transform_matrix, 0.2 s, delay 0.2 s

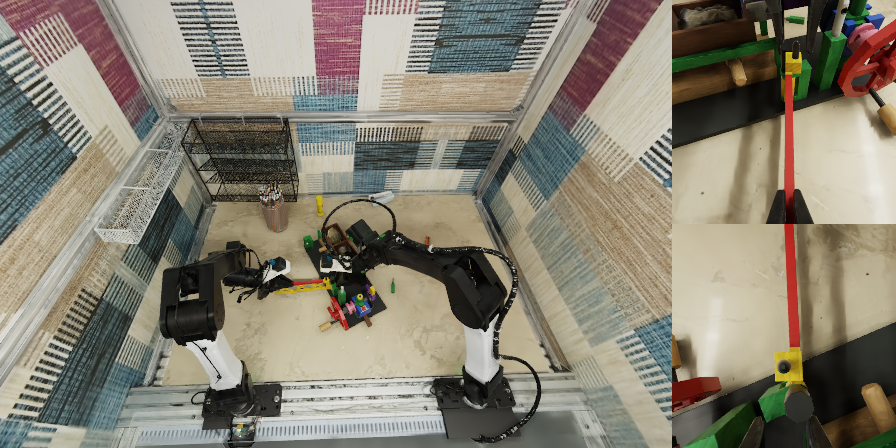R 307 40 79, -6 58 -82, 100 5 -3, 26. L 301 198 81, 7 -85 -51, -100 -8 0, 5. Camera -111 61 889, 62 -2 -78, -3 -100 0
right matrix: -0.024 0.998 -0.056 0.307 0.815 0.052 0.577 0.040 0.578 -0.032 -0.815 0.079; gripper: 0.026
left matrix: 0.038 -0.997 0.073 0.301 -0.513 -0.082 -0.855 0.198 0.858 -0.005 -0.514 0.081; gripper: 0.005

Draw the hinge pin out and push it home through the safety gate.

right matrix: -0.044 0.999 -0.030 0.312 0.788 0.053 0.614 0.038 0.615 0.003 -0.789 0.112; gripper: 0.028
left matrix: 0.036 -0.997 0.074 0.301 -0.513 -0.082 -0.854 0.198 0.858 -0.007 -0.514 0.081; gripper: 0.000
